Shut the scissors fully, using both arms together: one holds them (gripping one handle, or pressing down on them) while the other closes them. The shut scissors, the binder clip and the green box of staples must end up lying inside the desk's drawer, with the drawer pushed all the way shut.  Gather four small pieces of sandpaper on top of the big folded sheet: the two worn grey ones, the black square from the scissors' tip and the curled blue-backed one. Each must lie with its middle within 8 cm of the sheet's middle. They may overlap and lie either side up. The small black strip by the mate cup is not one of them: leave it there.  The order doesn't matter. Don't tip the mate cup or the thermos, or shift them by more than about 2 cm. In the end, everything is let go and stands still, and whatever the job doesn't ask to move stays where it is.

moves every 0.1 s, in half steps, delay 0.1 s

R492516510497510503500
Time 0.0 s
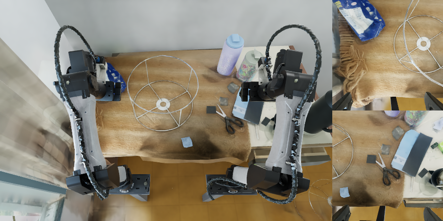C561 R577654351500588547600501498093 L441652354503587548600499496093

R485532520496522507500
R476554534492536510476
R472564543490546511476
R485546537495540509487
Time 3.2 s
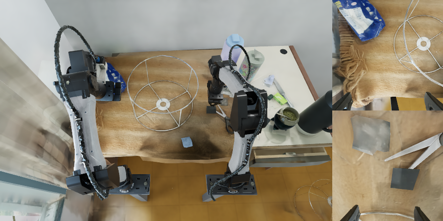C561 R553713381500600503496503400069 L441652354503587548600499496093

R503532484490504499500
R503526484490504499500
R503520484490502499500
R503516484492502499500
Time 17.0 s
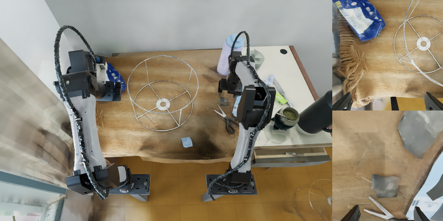C561 R574715389501600501598499481069 L441652354503587548600499496093

R490538503495496502500
R489538502495496502500
R489538501495496502500
R490536499495496502500
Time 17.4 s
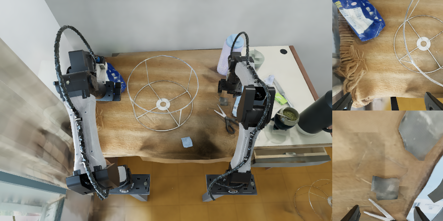C561 R573716389501600501598499481069 L441652354503587548600499496093

R492524497495498502500
R496510501
hold
R499496504
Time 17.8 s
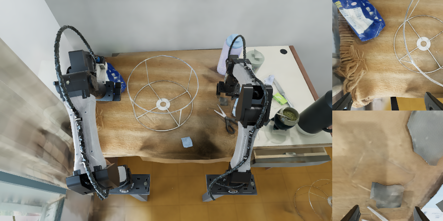C561 R572721388501600498598499482069 L441652354503587548600499496093

R499496502
R499496502
R499496502
R499496502
R499496502
R499496502
R501496503
R501496503
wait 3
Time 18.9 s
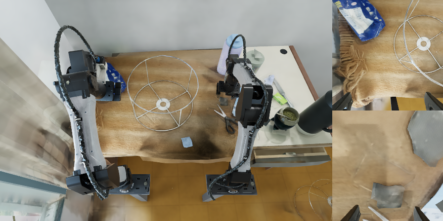C561 R572720389501600499598499482069 L441652354503587548600499496093

hold
R500506500500498500500
R499512504498496499500
R499522504
R499532504
R499528502
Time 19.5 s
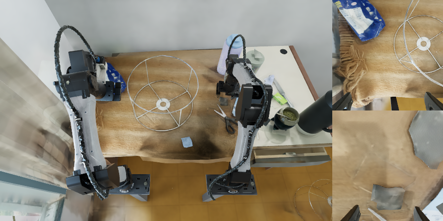C561 R572721389501600499599499483069 L441652354503587548600499496093

R500530500
R499532497
R498536493
R498538493
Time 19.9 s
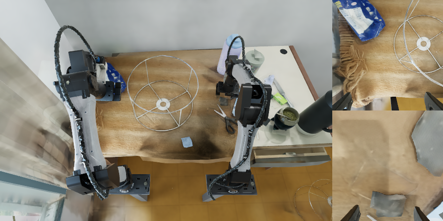C561 R572723390501600499599499483069 L441652354503587548600499496093

R498536493
R499534496
R499528496498498499495
R498526493498498499495
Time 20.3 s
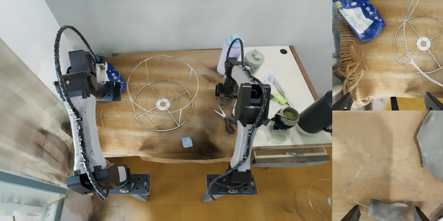C561 R572726390501600499599499484068 L441652354503587548600499496093

R498526493498500499494
R499526491496500499494
R499526491496500499494
R499526489496500499494
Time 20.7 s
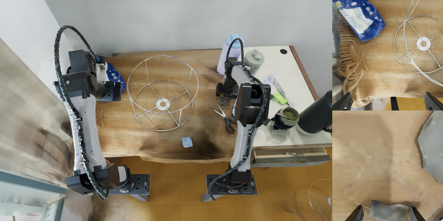C561 R572726391500600500599500484059 L441652354503587548600499496093

R499526489496500499494
R499526489496500499494
R499526489496500499494
R499526489496500499494
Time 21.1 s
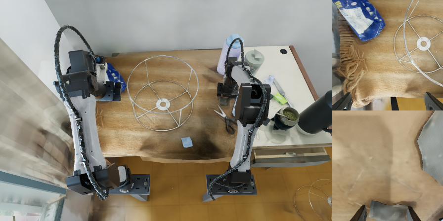C561 R572726391500600501599500484051 L441652354503587548600499496093

R500526487496500501494
R500526487494500500494
R498526487494500500494
R500526487494500500494
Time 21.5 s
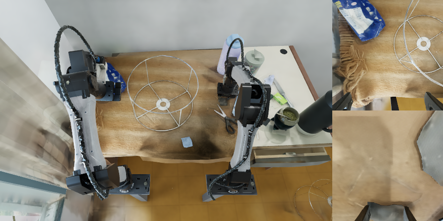C561 R572726391500600501599500484043 L441652354503587548600499496093

R500526487494500500494
R500526487494500500495
R503488497494500500495
R508450509494500500507
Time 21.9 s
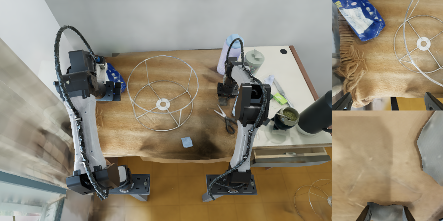C561 R572726391500600501599500484041 L441652354503587548600499496093

R513424505
R518406496
R545412462496502499500
R574414445496506499500
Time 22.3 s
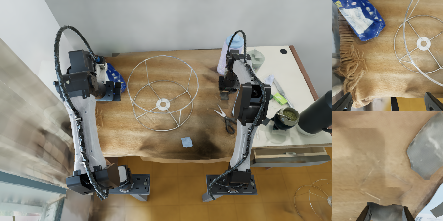C561 R573717394500600501599500485041 L441652354503587548600499496093

R596426442498510499500
R599436445503512499500
R585454451503508499500
R574476456501508498500
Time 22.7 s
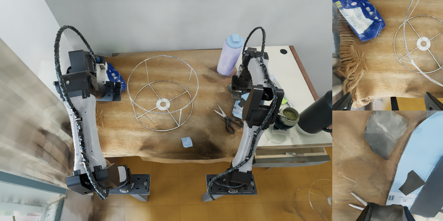C561 R587710388500600500598500478041 L441652354503587548600499496093

R576486463501508498500
R577490467501508498500
R576500475503510499500
R565512482503510499500
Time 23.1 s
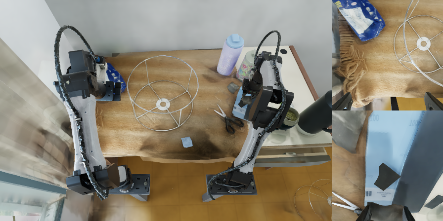C561 R598711383500600498596500474041 L441652354503587548600499496093

R553522488501508498500
R543528492
R530528493498504499500
R522532493
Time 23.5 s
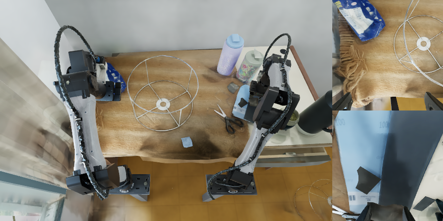C561 R607713381500600499595500469041 L441652354503587548600499496093

R515530494
R512528496
R512528496
R512526496
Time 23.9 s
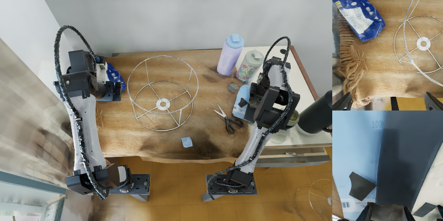C561 R608716381500600499595500468041 L441652354503587548600499496093

R513526494
R513524494
R513520494
R512516496498502499520
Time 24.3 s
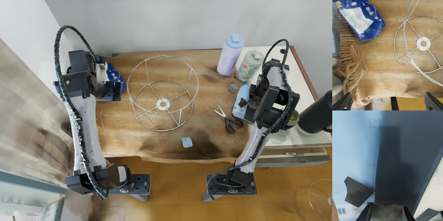C561 R608719381500600499595500468041 L441652354503587548600499496093

R510510495498502499520
R511508493498502499512
R510504495
R510504495
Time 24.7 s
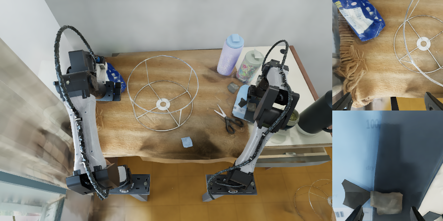C561 R608720381500600499595500468061 L441652354503587548600499496093

R508504494
R506504496
R501504496
R499504497
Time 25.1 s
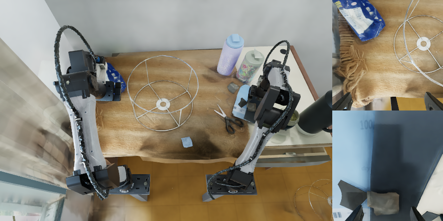C561 R609721380500600499595500467061 L441652354503587548600499496093

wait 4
R497476503505502498500
R493452508508504496500
R487436514518512489508
R484420522532520481508
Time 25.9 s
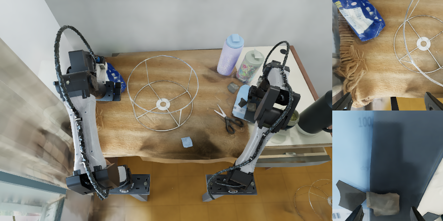C561 R609721380500600498594500467062 L441652354503587548600499496093

R476408532543526474500
R472400550550528471500
R468410569553530470500
R463424578552534471500
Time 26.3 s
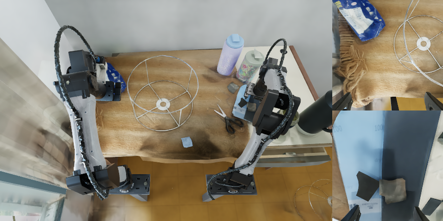C561 R605714381508599509591497459068 L441652354503587548600499496093

R456440584551536473500
R453446587551536475500
R469448572545532480500
R473452573545534480500
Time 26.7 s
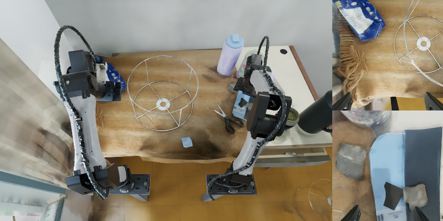C561 R596710390521595524586494449068 L441652354503587548600499496093

R474462576545536480500
R477466568541532480500
R475492566536530481500
R487516557529530483500
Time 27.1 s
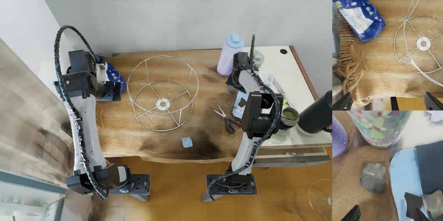C561 R589708400534587537578496438068 L441652354503587548600499496093

R491528550525530483500
R494520542522526486500
R497506533521518488500
R504498527520514492500
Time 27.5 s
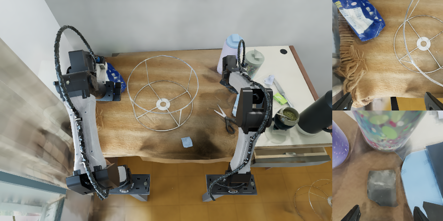C561 R586715405542583537572494431068 L441652354503587548600499496093

R505496523517510493500
R502500518514508496500
R501504515512506496500
R499504515510506497500
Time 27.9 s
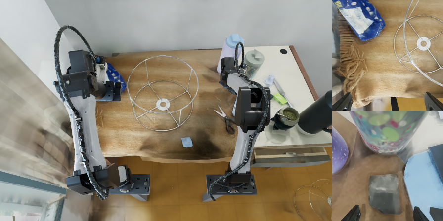C561 R587718407545580539569496428068 L441652354503587548600499496093

R499504516510506497500
R497502516510506497500
R497496514512504496500
R497488514512504496500
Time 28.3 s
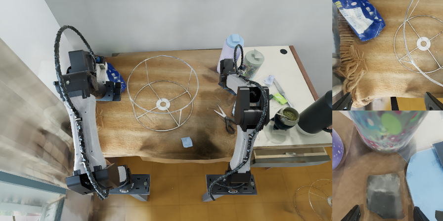C561 R587721407545580538569495428068 L441652354503587548600499496093

R497486514510504495500
R497480516510504497500
R497480516510504497500
R497480516510504497500
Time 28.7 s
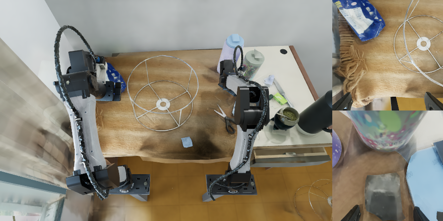C561 R587722406546580538569496428068 L441652354503587548600499496093

R497480516510504497500
R499482515509502499500
R502486511507502498500
R504488508
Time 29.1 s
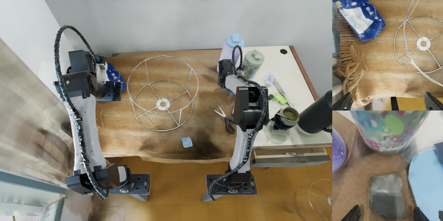C561 R586721408547579540568497427068 L441652354503587548600499496093

R502492505
R501494503
hold
hold
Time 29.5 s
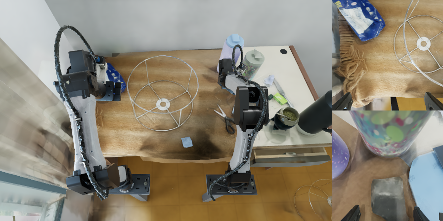C561 R586720409548578541567498426068 L441652354503587548600499496093

hold
R503506499500498500495
R504512499499496502495
R505522498
R504534495
R501538492496496501500
